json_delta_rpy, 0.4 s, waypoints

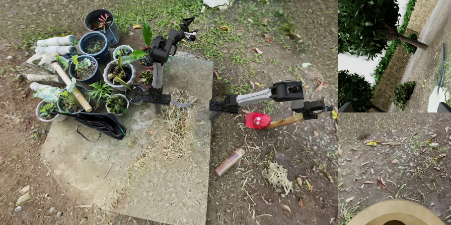R 13 -856 548, 2 -86 -51, -100 -3 0, 53. L 463 47 746, 62 -74 25, -11 -40 -91, 90. Camera -410 110 1578, 28 3 -96, 13 -99 1

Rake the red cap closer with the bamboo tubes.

{"right": {"position": {"x": 3.3, "y": -0.9, "z": 18.7}, "rotation": {"roll": -2.1, "pitch": 0.2, "yaw": -0.1}, "grip": 0.13}, "left": {"position": {"x": -0.1, "y": -0.2, "z": 0.0}, "rotation": {"roll": 0.1, "pitch": 0.0, "yaw": -0.1}, "grip": 0.94}}
